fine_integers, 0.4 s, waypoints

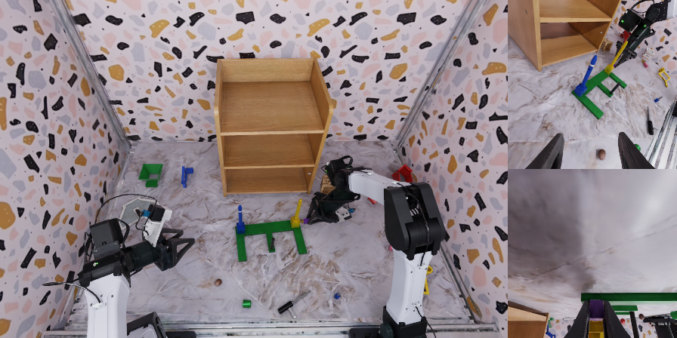R 362 -146 29, -7 50 -87, -99 -10 2, 12. L 218 232 193, 57 -73 -38, -64 -68 35, 50. Camera -127 69 883, 64 -3 -77, -2 -100 2
36185,-14622,2912,-20370,18485,5679,1203,21794,23151,19329,20971,-5550,11502,4979

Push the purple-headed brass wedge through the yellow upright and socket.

36045,-13253,3046,-20352,18281,5647,978,21804,23140,19348,20951,-5553,11504,5004
